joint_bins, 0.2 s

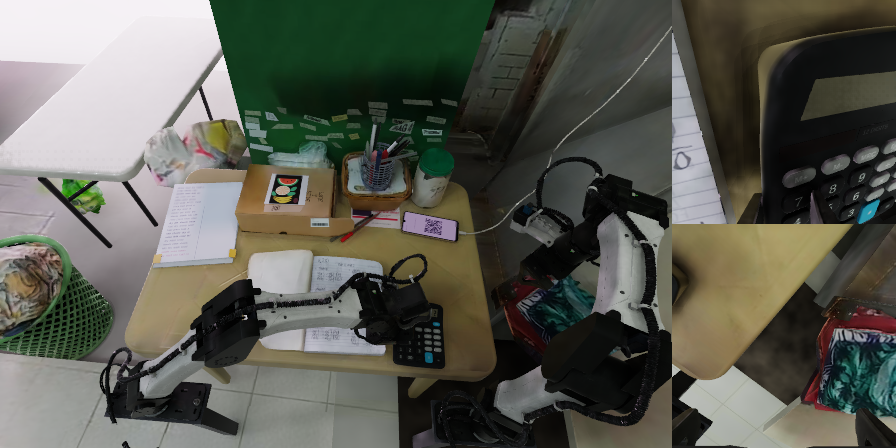R joints -23 92 92 -86 -9 -63, 277 -441 207, 12 12 -99, 65 -76 -1, 93. L joints -71 137 114 -45 3 -72, 168 -172 33, 6 -36 -93, -1 -93 36, 26. Camera -98 -39 877, 56 3 -83, 7 -100 1

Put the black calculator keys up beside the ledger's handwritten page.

128 128 128 128 128 128 255 128 129 127 129 128 128 56
